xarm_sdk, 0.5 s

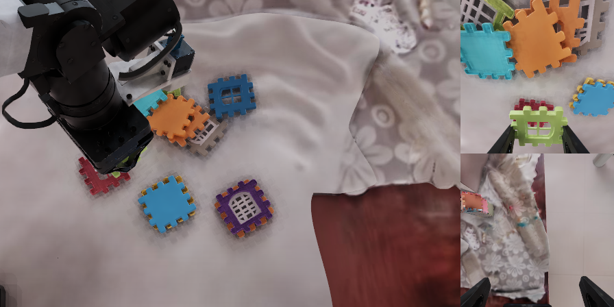R 270 -438 310, 45 2 -89, 1 -100 -2, 95. L 161 168 52, -6 4 -100, -83 -56 3, 50. Camera -118 13 711, 36 4 -93, -11 -99 -9
right.set_servo_cartesian([270.3, -438.3, 309.6, -178.7, -27.0, 0.1])
right.set_gripper_position(850)
left.set_servo_cartesian([160.5, 167.9, 52.0, 178.4, 4.0, -56.2])
left.set_gripper_position(450)

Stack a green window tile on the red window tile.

right.set_servo_cartesian([270.2, -438.2, 309.8, -178.7, -27.0, 0.1])
left.set_servo_cartesian([155.9, 183.5, 53.6, 180.2, 0.9, -63.7])
left.set_gripper_position(357)
